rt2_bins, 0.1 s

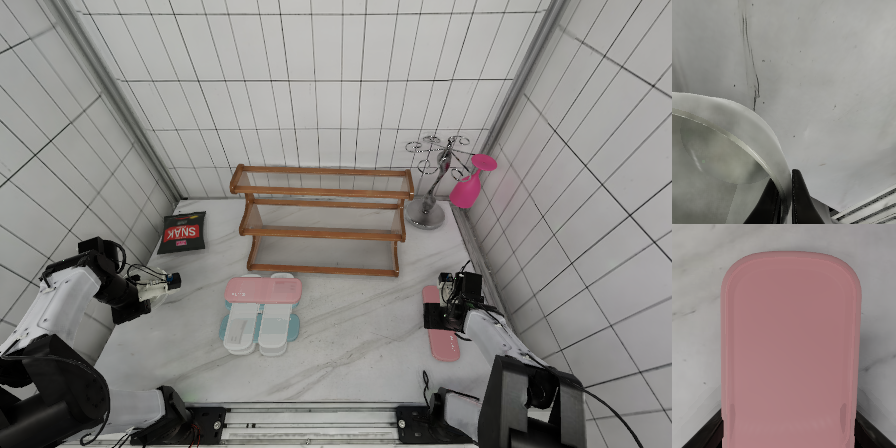R 250 -360 14, 37 -2 -93, -6 -100 0, 72. L 238 434 109, 12 7 -99, -86 -49 -14, 9. Camera -56 -59 791, 65 0 -76, -1 -100 0

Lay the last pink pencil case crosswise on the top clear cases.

0 128 128 135 128 127 128 170 128 128 128 128 128 128 255
